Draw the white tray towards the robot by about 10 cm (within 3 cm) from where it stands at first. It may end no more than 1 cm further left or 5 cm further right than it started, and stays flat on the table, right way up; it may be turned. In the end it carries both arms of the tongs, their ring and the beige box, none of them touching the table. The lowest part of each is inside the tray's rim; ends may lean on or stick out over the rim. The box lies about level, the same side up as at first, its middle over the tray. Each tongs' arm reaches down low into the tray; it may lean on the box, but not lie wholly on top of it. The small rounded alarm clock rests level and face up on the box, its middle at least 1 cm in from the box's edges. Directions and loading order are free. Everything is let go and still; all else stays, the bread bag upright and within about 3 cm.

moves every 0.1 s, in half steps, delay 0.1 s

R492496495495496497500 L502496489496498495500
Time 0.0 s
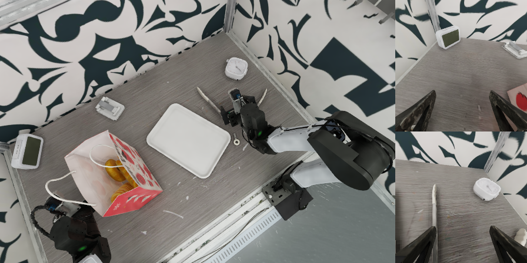C572 R536672339471545584589481541092 L394669250437542565571498570093

R485494490490492494500 L506492480490498489500
R470484483481486488500 L509482463485496483500
R453468481479482489500 L511474453479494477500
R441464477472478484460 L510474440472492470500
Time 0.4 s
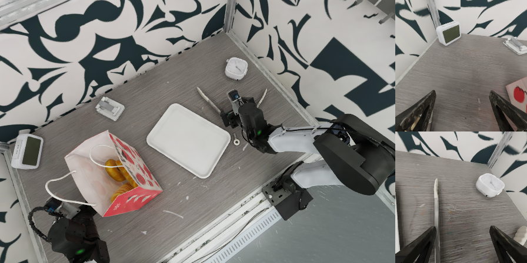C572 R534672337471552580587480545092 L395668246439548562571499571093

R445476467465476477460 L517482433467492462500
R452488457458476473470 L525494424462494456500
R458490451455476471491 L532502416459494452500
R460490448455476471495 L537504417459494452500
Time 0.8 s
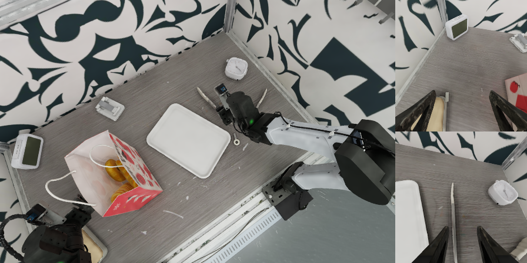C572 R524666335467565569580480557047 L395661238443563553567498574093

R460490448453476470500 L538502422462496456500
R459498445452476467500 L540496426464498460500
R464502441449476465500 L538492427465498461500
R465498440449478465500 L536484428469498463500
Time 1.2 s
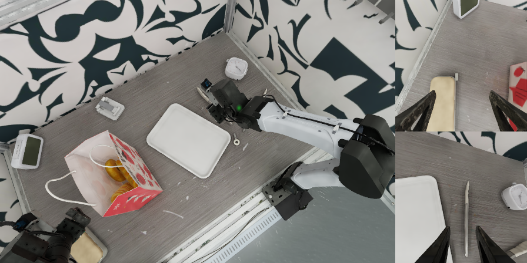C572 R515662331468580551570484569045 L398660227455581538563499578093

R468494439451478466500 L535482430469498463500
R472494439452480467500 L536486433471500464500
R481496440456484469500 L534492439472500466500
R492498445462486471500 L535494446476500468500
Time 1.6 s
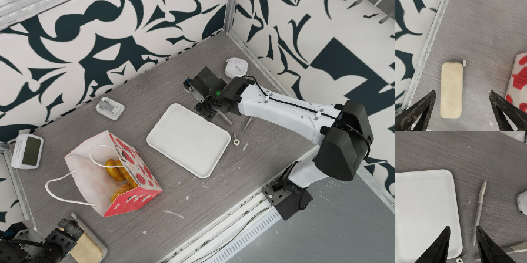C572 R505659326475592531561490578045 L400656219466590526560500580093

R505500456472490477500 L529496462482502476500
R507498459474492481500 L525496468487502480500
R504496464478492483500 L523494472489502484500
R496494469479492484500 L517490473489500484500
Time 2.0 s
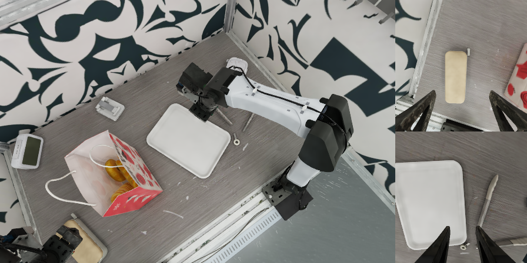C572 R504658322483597520558494581045 L403655213475595518560501580093

R493494470481492485500 L515488476491500485500
R496496469481492485500 L515490476491500485500
R498494470481494485500 L515490476491500485500
R499494471483494486500 L516490479491502487500
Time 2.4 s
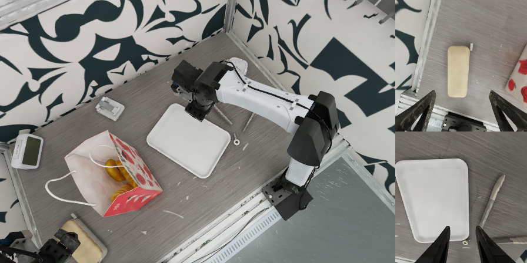C572 R501657321487598513555496583045 L403654211479597514559501581093

R505496474486494489500 L514492483493502488500
R511498476487496491500 L513494487495502492500
R511500479490496494500 L511496490495500492500
R508500484492498495500 L509494494497500493500
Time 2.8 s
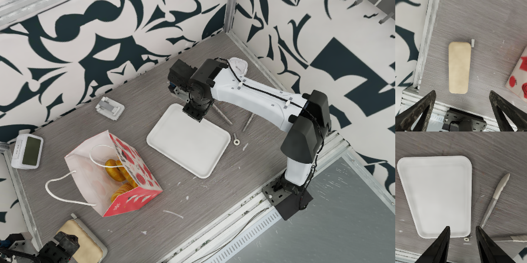C572 R500657319489599509554498584045 L404654209482598512560501580093

R507498485493498496500 L509494494497500493500
R506498487493498496500 L507494493
R505500489493498496500 L506496494
R503500492 L505498496
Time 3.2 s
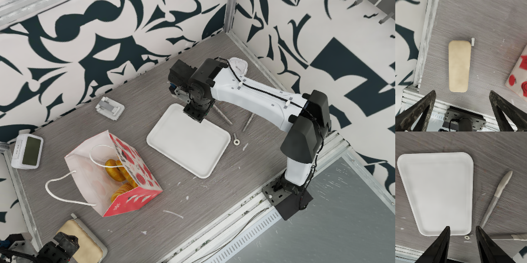C572 R501657318490599507554499584045 L405653209483598511560501580093

R502502494 L504500498
hold
hold
hold
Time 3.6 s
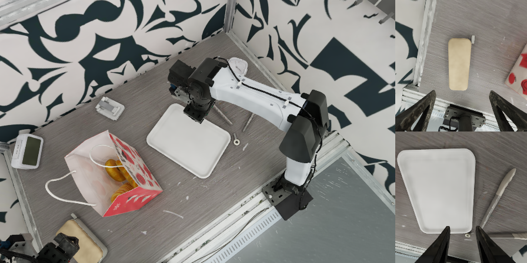C572 R501657317492600505554500584045 L405653208485598511560500580093

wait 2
R497510508 L494510501
R497520515 L492522502501502503500
R495540526 L483544504
R493558536 L476566504502506501500
R492574545 L472586503500506500500
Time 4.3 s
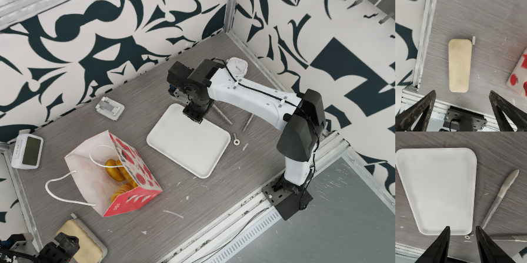C572 R500660318492600505552500585045 L404656208485598511560500580093

R497586553 L467590507501508503500
R501562543 L475562510503506507500
R499558535 L479556510505504508500
R499552528 L485552509505502508500
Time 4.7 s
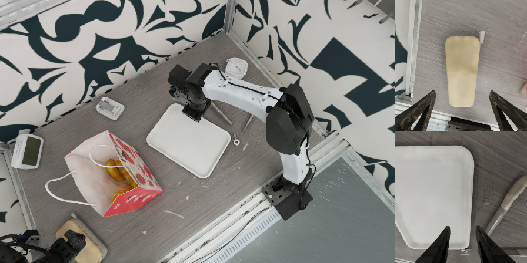C572 R499670324493600504553500585045 L402668208488599510562500578093

R501556524 L490560505504502505500
R506548520 L494546506
R508542517 L492538505
R507536512 L492532505504500505500
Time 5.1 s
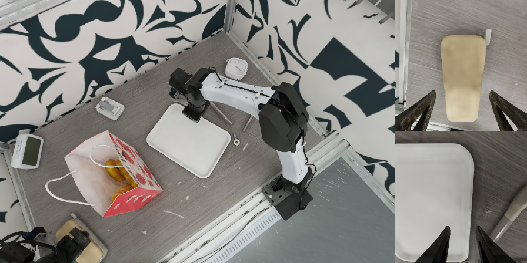C572 R498677326492600505552500585045 L401675208487599511563500578093

R508536510 L498536503
R509538508 L502536501
R509536508 L500532500
R509532508 L502530501
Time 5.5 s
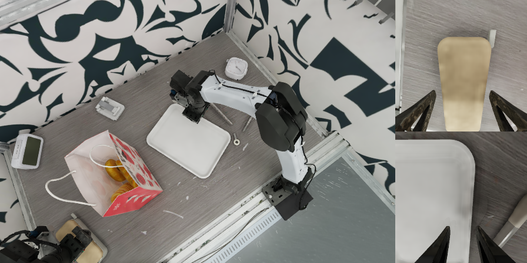C572 R498680326492600505552500585044 L400679209486598511563500578093

R510532506 L502528501
R510532506 L503530499
R511526505 L503524499
R511520505 L503518499
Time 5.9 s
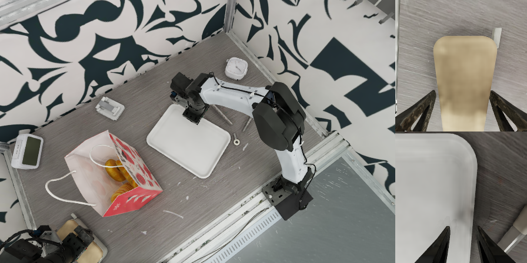C572 R498683326491599505552500585044 L400681209485598512563500578093

R511516505 L503512499
R511514505 L506512499
R513514506 L507512497
R511512505 L507512497
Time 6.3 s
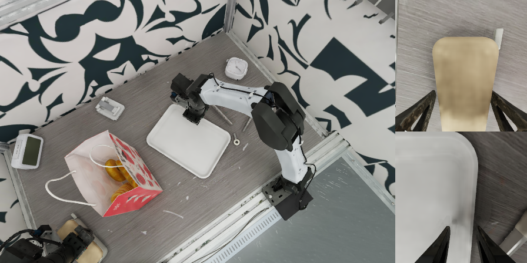C572 R498684326491599505552500585044 L399682209485598512563500578093

R508506505 L507510497
R503504502 L503506499
hold
R498500499500498500464 L500500500500500500465
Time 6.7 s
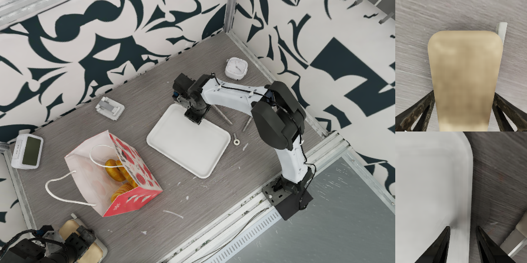C572 R499686327491600505553500585044 L400683209485598512563500578093

R500500500500500500464 L502500501500500500465
R501500498500500500481 L503502499498500499481
L501502498498500499494
L501502498498500499495
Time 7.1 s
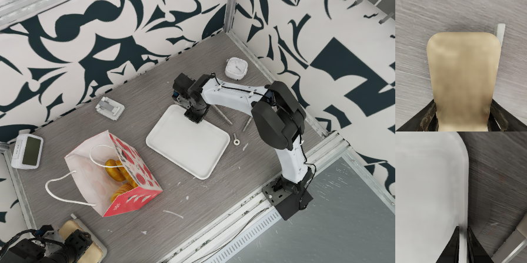C572 R499686327491599505553501585013 L400683209485598512563500578063

hold
R502500501501500498504
L501500498498500499506
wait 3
R503498488501506498500
R507496478501512498500
R519496460501522498500
R528496445501532498500
R543498433499538497500
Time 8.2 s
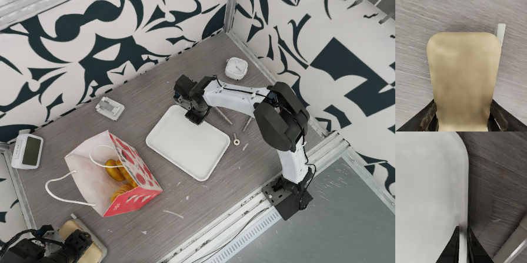C572 R500686325490599506557501582013 L400683209485598512563500578063

R554498427500540496500
R563498431500538496500
R570496436500536496500
R571498446500532496500
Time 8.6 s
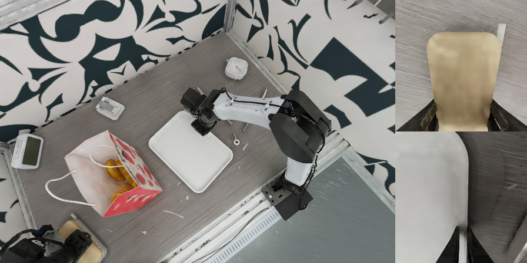C572 R508685314490599507570502571013 L400683209485598512563500578063

R566496457502528494500
R557496467502524494500
R540496478502516494500
R537496483502514494500
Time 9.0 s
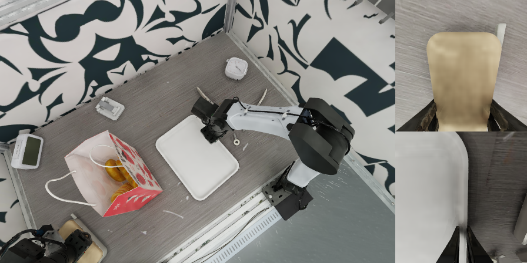C572 R516685307491599507578503562012 L400683209485598512563500578063

R536496485503510495500
R539496484503510492500
R537496486503508492500
R534496488503508492500
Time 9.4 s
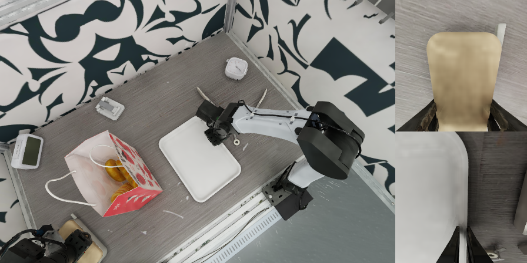C572 R519685305491599508581503559012 L400683209485598512563500578063

R535496489503506492500
R535496489503506492500
R534496491503506492500
R530496493503504492500
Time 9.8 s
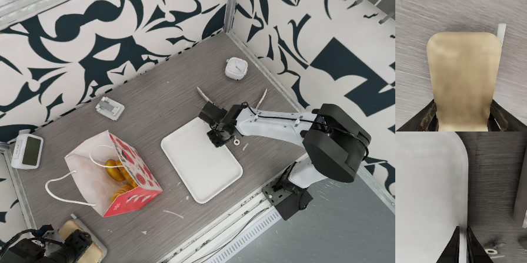C572 R522685303491599508582503557012 L400683209485598512563500578063

R527496496503504492500
R521496497503502492500
R520496499503502492500
R520496499503502492500
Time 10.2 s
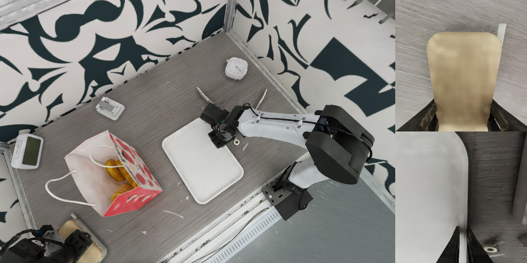C572 R523685303491599508583503556012 L400683209485598512563500578063

R520496499503502492500
R520496499503502492500
R514496500503500492500
R512496503502500494500
R508498503
